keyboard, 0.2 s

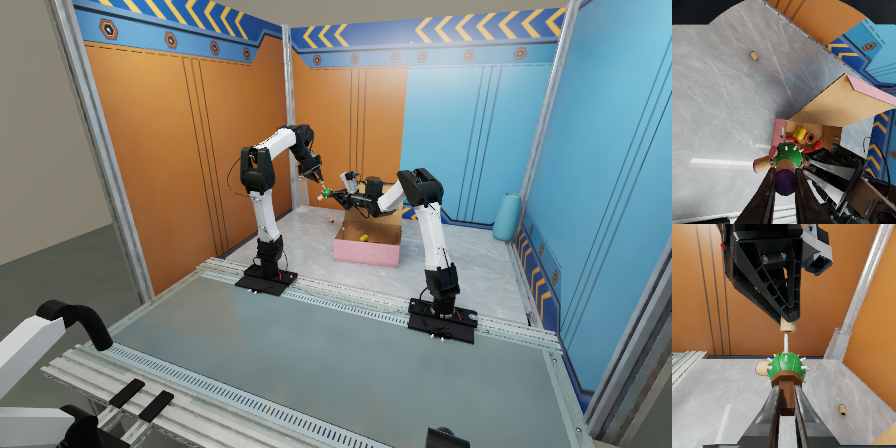R -3 395 1235, -85 -3 52, 52 -15 84, 14. L -69 339 1265, 46 82 35, 88 -46 -7, 18. Camera 634, 0 39 92, 100 0 0

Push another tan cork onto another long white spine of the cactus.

R> x14 L> d2 f4 x18
